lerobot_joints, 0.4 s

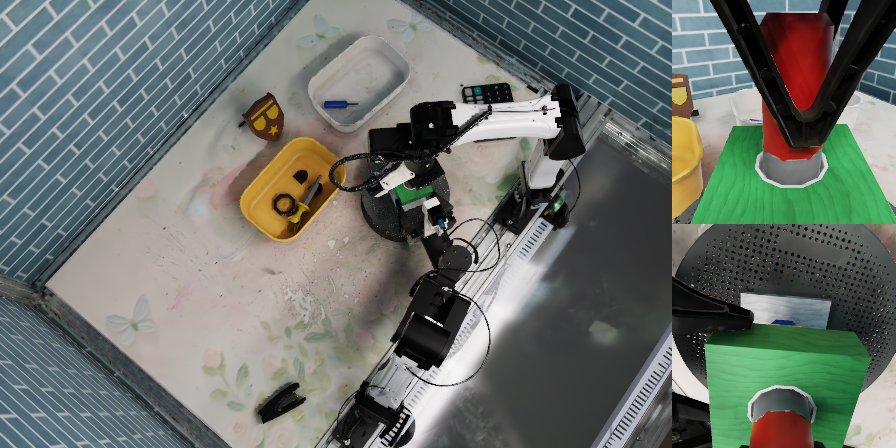R joints 42 97 94 -88 1 -25, 222 -110 188, -1 -2 -100, 92 -39 0, 26. L joints -80 115 38 78 -52 0, 196 -92 137, 87 -49 1, -49 -87 1, 72. Camera 72 344 1417, 17 -21 -96, -79 -62 0
{"right_j1.pos": 41.8, "right_j2.pos": 96.9, "right_j3.pos": 94.2, "right_j4.pos": -88.3, "right_j5.pos": 0.7, "right_j6.pos": -25.2, "right_grip.pos": 27, "left_j1.pos": -80.4, "left_j2.pos": 115.1, "left_j3.pos": 37.8, "left_j4.pos": 78.0, "left_j5.pos": -51.5, "left_j6.pos": -0.2, "left_grip.pos": 77}

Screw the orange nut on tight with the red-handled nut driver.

{"right_j1.pos": 41.3, "right_j2.pos": 96.6, "right_j3.pos": 93.4, "right_j4.pos": -87.0, "right_j5.pos": -0.6, "right_j6.pos": 36.3, "right_grip.pos": 0, "left_j1.pos": -80.4, "left_j2.pos": 115.1, "left_j3.pos": 37.8, "left_j4.pos": 78.0, "left_j5.pos": -51.5, "left_j6.pos": -0.2, "left_grip.pos": 33}
